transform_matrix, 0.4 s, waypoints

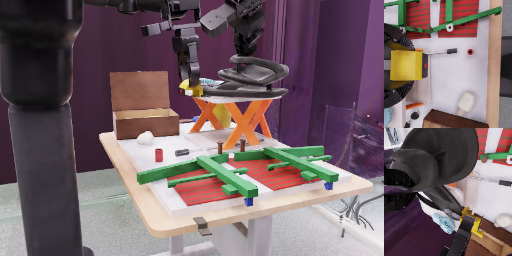R 493 -139 309, 38 59 -71, -33 80 49, 6. L 389 3 215, 11 0 -99, -2 100 0, 54. Camera 0 -954 336, 37 90 -24, 92 -38 0
right matrix: -0.865 -0.333 0.375 0.493 -0.051 0.802 0.595 -0.139 -0.499 0.495 -0.711 0.309; gripper: 0.006
left matrix: -0.994 -0.017 0.111 0.389 -0.017 1.000 -0.001 0.003 -0.111 -0.003 -0.994 0.215; gripper: 0.054

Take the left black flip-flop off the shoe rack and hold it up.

right matrix: -0.865 -0.333 0.375 0.490 -0.050 0.802 0.595 -0.145 -0.498 0.496 -0.711 0.314; gripper: 0.000
left matrix: -0.992 -0.017 0.125 0.388 -0.017 1.000 -0.001 0.003 -0.125 -0.003 -0.992 0.220; gripper: 0.013
